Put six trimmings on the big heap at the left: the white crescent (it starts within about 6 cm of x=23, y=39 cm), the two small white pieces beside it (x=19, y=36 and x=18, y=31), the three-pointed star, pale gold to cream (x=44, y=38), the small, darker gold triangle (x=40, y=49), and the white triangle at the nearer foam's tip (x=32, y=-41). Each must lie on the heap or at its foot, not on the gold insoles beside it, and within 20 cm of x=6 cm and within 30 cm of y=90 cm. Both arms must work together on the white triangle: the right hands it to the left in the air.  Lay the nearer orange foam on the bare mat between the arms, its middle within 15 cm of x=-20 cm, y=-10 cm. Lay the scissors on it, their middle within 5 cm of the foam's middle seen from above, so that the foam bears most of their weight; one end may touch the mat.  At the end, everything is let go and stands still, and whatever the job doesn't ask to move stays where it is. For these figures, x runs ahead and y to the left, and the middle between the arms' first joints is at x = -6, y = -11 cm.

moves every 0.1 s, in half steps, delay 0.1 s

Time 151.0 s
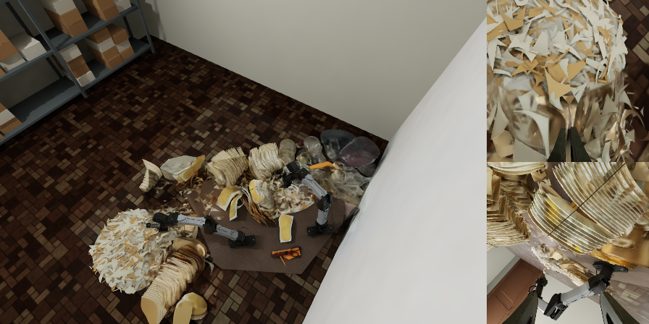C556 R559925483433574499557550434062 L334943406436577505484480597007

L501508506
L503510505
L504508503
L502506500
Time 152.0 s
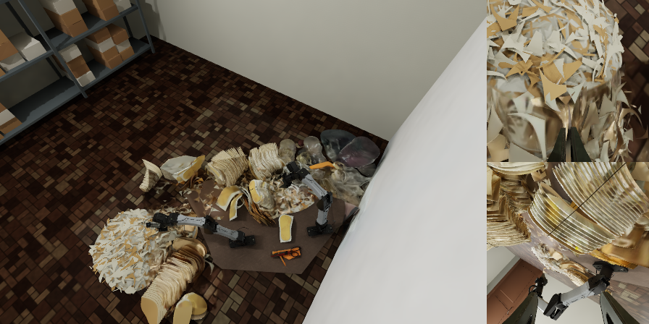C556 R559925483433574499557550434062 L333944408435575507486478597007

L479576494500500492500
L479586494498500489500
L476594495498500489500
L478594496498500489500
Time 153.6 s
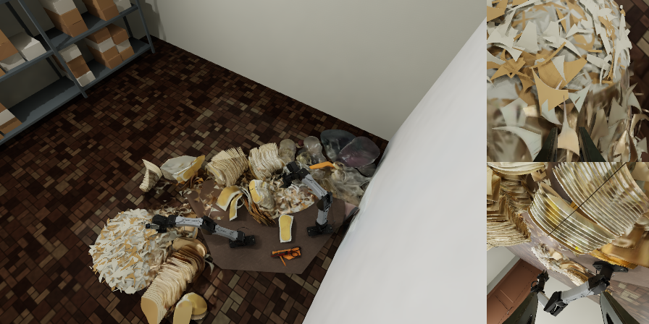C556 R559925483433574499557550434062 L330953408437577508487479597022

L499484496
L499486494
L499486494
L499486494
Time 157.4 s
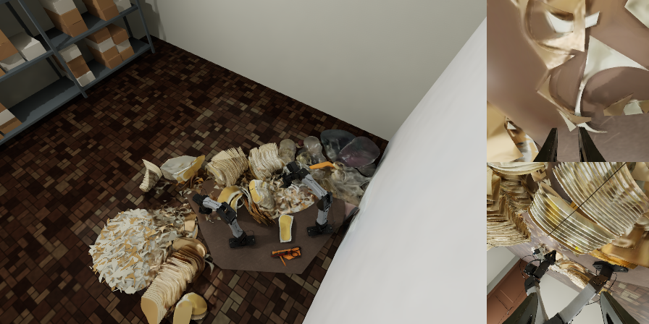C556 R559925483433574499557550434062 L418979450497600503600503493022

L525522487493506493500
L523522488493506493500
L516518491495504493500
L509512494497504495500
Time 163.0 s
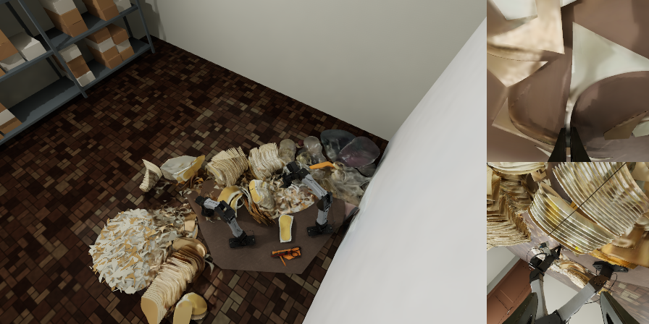C556 R559925483433574499557550434062 L422991449499600497599500489006

L519488498504500503500
L515472497
L511458498
L504442503506500503500
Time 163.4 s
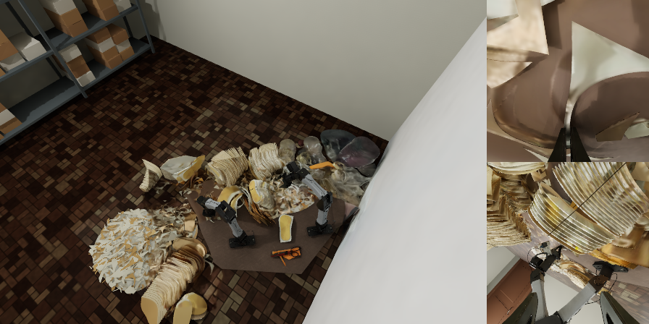C556 R559925483433574499557550434062 L424991448500600496599500489006

L497430507507500505500
L489438514510500510500
L482448521512498512500
L484458517510500510500
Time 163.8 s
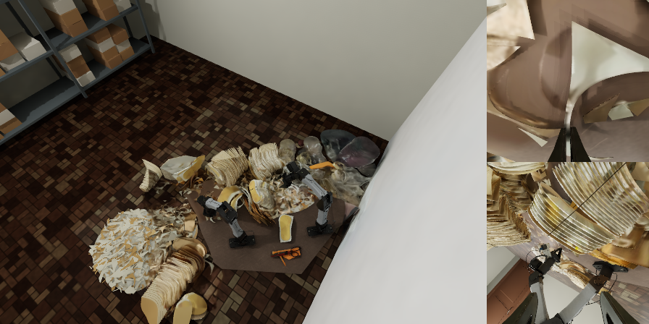C556 R559925483433574499557550434062 L426988446502600494599498488006

L484464517509500508500
L485464515509500508500
L485466515511500508500
L489472512509500508500
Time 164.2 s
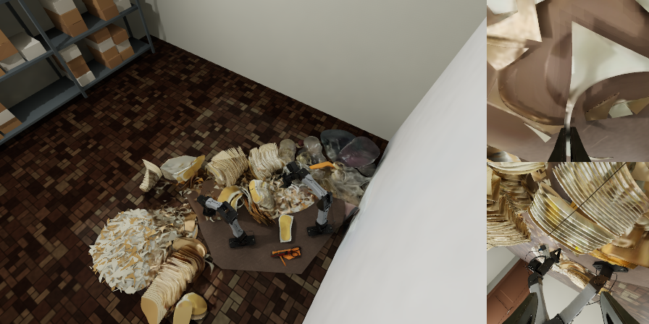C556 R559925483433574499557550434062 L425986447500600496599499489006

L492480509505500505500
L497490506
hold
hold
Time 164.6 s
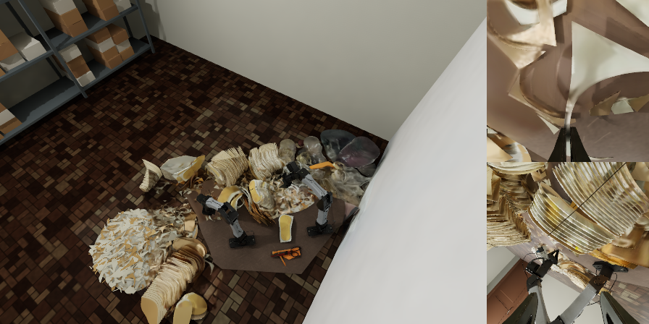C556 R559925483433574499557550434062 L424982448497600498599503489006

hold
L496498501502498500500
L481494504504496503500
L456484508505492505500
L429476509509490508500
L404476504510484510500
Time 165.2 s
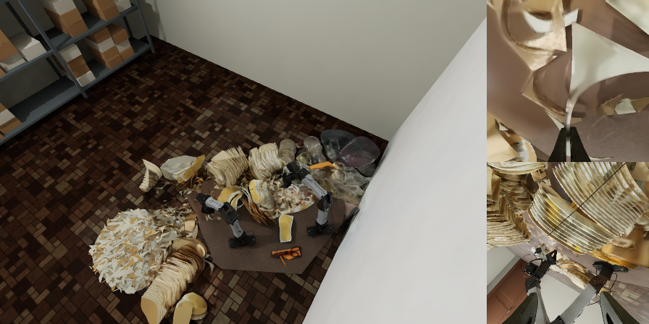C556 R559925483433574499557550434062 L422980450495600501599505489006

L387482492508482510500
L375482484508480510500
L361474473510480512500
L351470461509480514500
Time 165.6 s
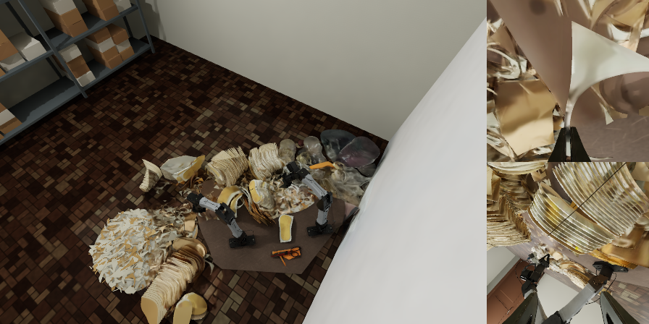C556 R559925483433574499557550434062 L400970451483598509599517503006

L347468448509480516500
L350468434509480518500
L355468421508480520500
L363470408506480520500
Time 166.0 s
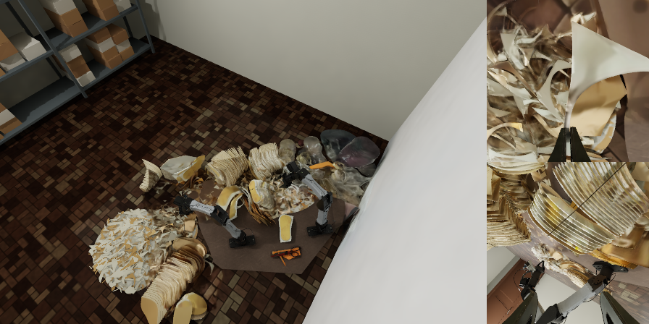C556 R559925483433574499557550434062 L377960444471595513595527516006

L373474400504480519500
L386478394503482517500
L403484393501484516500
L416490396501486515500
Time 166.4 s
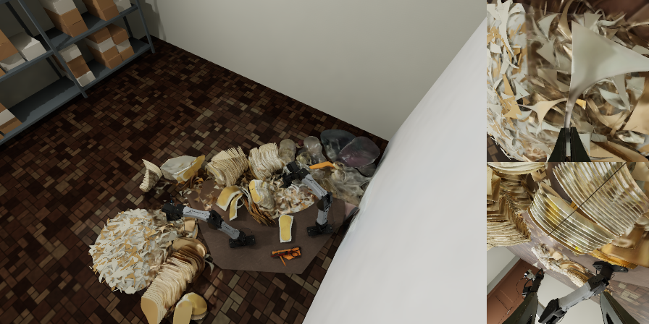C556 R559925483433574499557550434062 L352947426453587513585542532006

L431498405500488512500
L445506418498490508500
L460516435497492504500
L472526458
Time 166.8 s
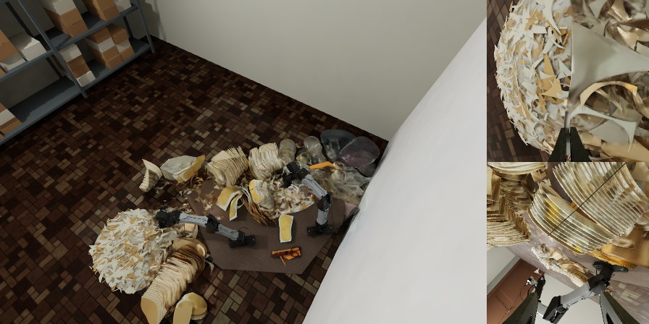C556 R559925483433574499557550434062 L341939411442581509577550540006

L482536476
L489540486499500494500
L490542488499500494500
L490542488499500494500
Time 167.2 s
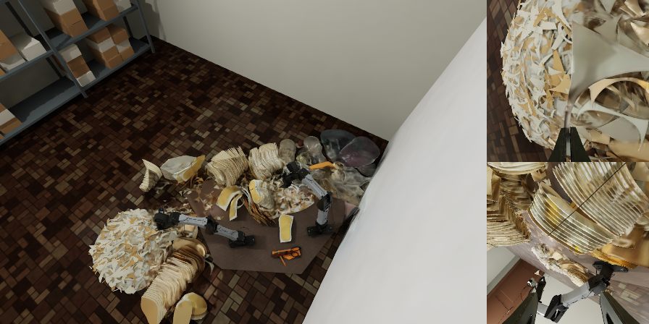C556 R559925483433574499557550434062 L340938409441580509575551541006

L491544486497500493500
L491544486497500493500
L494546489498500491500
L498540491498500491500
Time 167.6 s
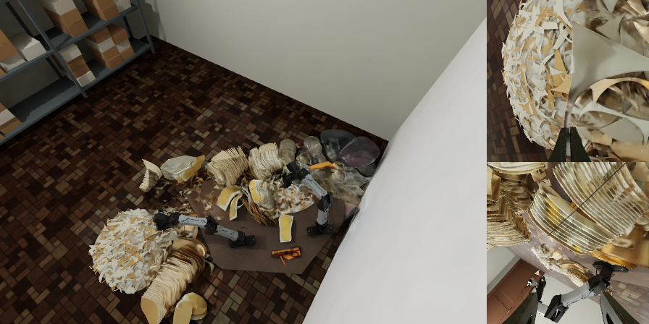C556 R559925483433574499557550434062 L339938408440580509575552541006

L498526498
L500508500
hold
hold
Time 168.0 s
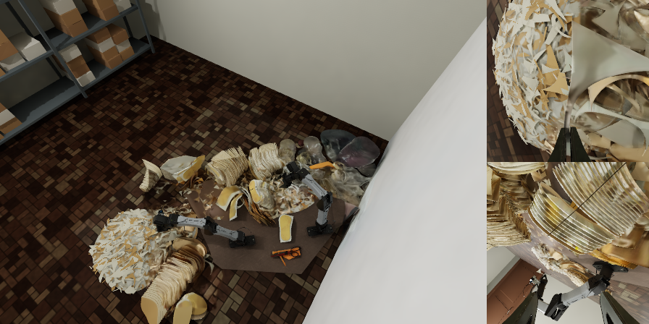C556 R559925483433574499557550434062 L339943407443582508577549540006

hold
L486524497
L474552497
L476558495
L483564495
L483552495
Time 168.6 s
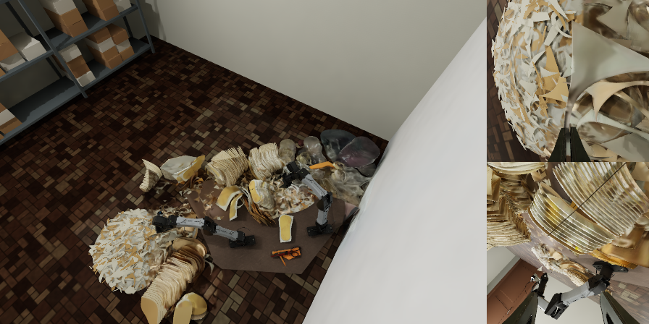C556 R559925483433574499557550434062 L335948407442581508576551540006

L483540495
L485536495
L489530496
L492522498
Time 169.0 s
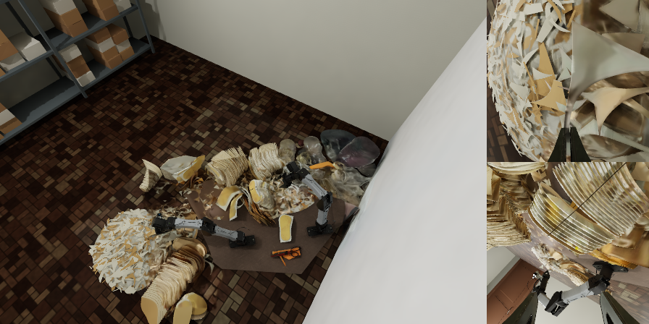C556 R559925483433574499557550434062 L333955406443581508577550540006

L494512499500500500516
L496506501502500500516
L498500500502500500510
L502498500
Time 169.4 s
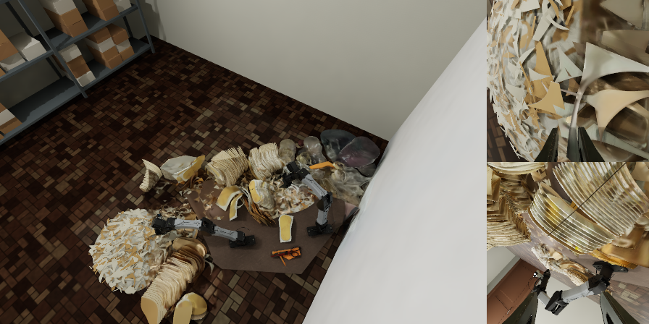C556 R559925483433574499557550434062 L332958406443582508577550540021

L508484502
L514472503
L520456502
L524440505
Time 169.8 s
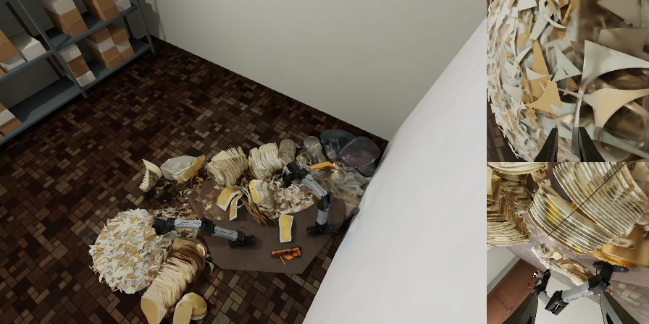C556 R559925483433574499557550434062 L333959406444583508578548540022

L540438502500500500500
L555436502500500498500
L563436500500500498500
L557442501500500498500
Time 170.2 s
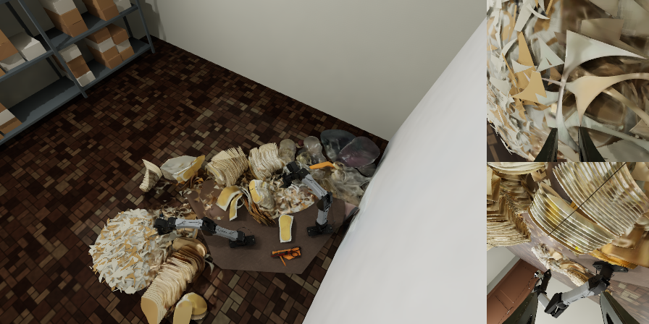C556 R559925483433574499557550434062 L339958406450586507581544540022

L549452501500500498500
L532458502
L530460504
L528460503502500502500
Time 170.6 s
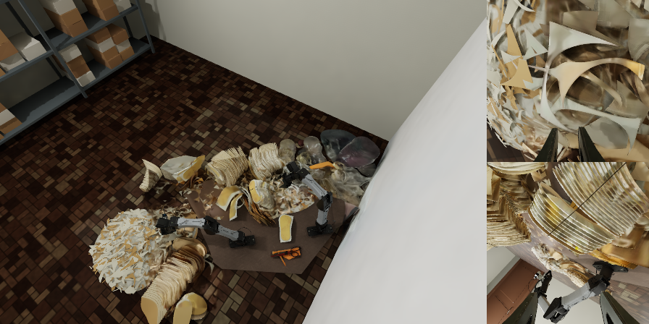C556 R559925483433574499557550434062 L346957405454588507583540540022

L526454503
L522450504501500506500
L524452503
L522454502501500506500
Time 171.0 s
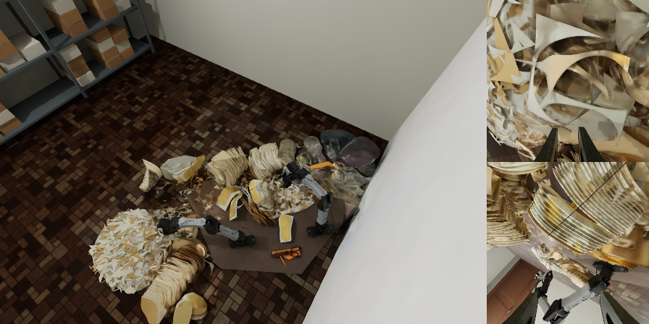C556 R559925483433574499557550434062 L349958405456590507584538540022

L520456504
L511454504501500506500
L506454503500500508500
L503454505502500509500
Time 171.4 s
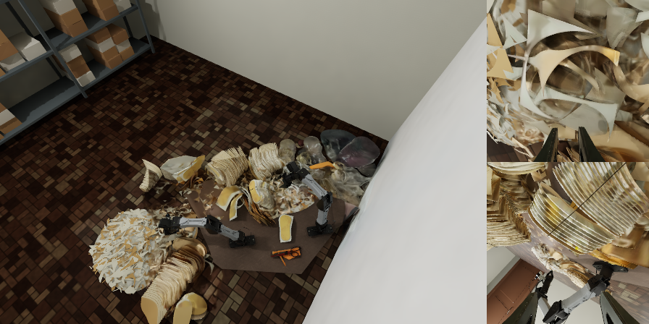C556 R559925483433574499557550434062 L352958405458590507584536540022

L503452505502500509500
L503452505502500511500
L501452504502500511500
L501458504500500508500
L501474504
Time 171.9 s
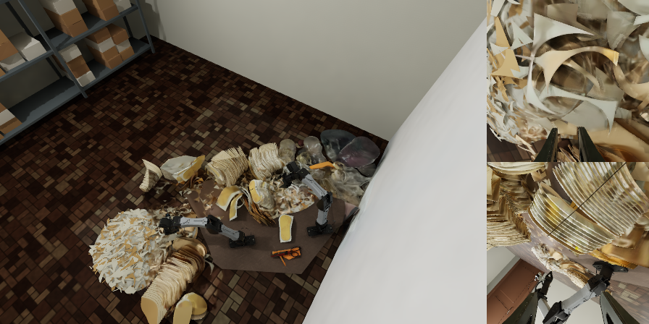C556 R559925483433574499557550434062 L352954405455589507583538540022

L500490502
L498494502
L498494502
L496494499
L496494499
L498496500
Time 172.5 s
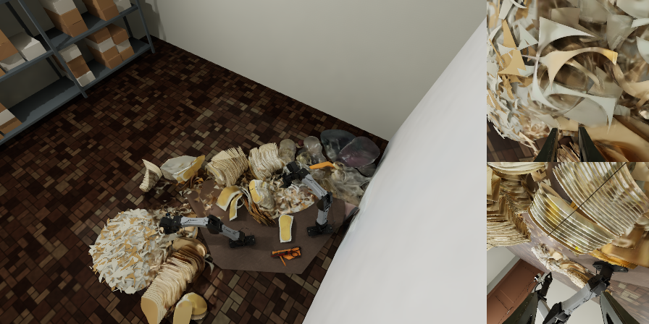C556 R559925483433574499557550434062 L352952405455589507583539540022

hold
hold
hold
hold
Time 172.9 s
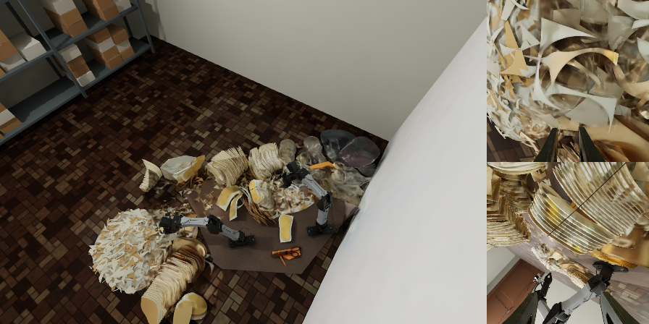C556 R559925483433574499557550434062 L352952405454589507583539540022

hold
hold
hold
hold
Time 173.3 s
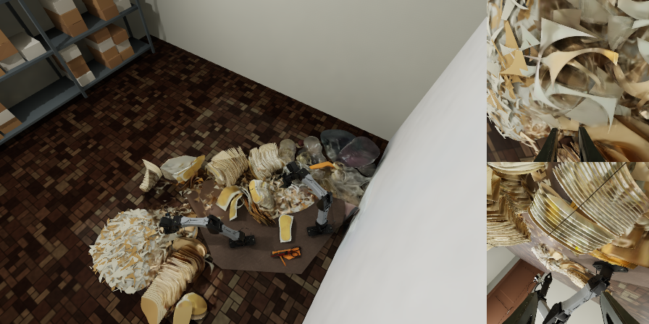C556 R559925483433574499557550434062 L352952405454589507583539540022

hold
hold
hold
hold
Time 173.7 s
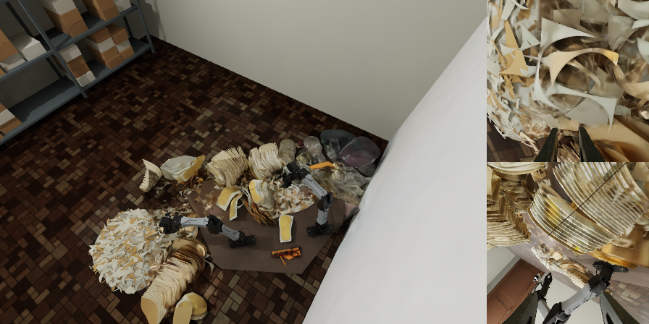C556 R559925483433574499557550434062 L352952405454589507583539540022

done
